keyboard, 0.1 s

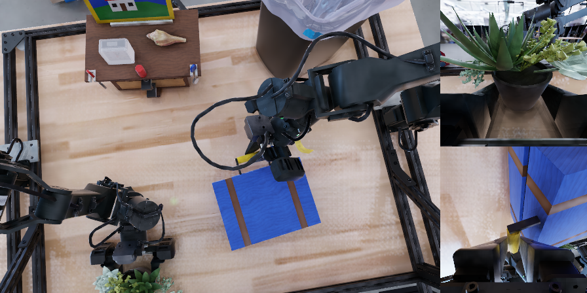R 67 583 84, -51 76 -40, 27 -29 -92, 15. L -183 675 -189, 7 21 -98, -100 0 -7, 64. Camera 697, 0 98 18, 100 0 0

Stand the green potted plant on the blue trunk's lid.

R> f6 w1 x15 L> x15
